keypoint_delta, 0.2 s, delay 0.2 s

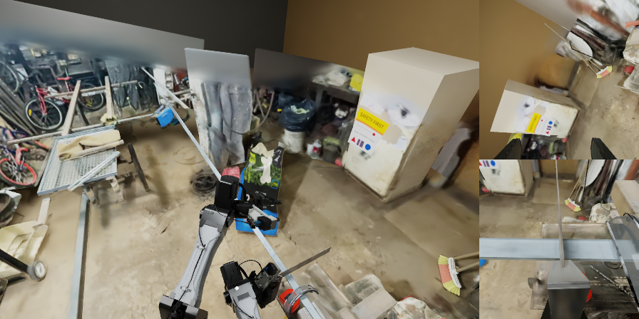R 127 891 405, 79 43 43, 50 -5 -86, 12. L 121 616 509, 97 21 12, -13 86 -49, 55. Camera 1067, 0 62 78, 100 0 0

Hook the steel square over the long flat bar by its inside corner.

R501506500526465483511467502 L500500502500505501500498506
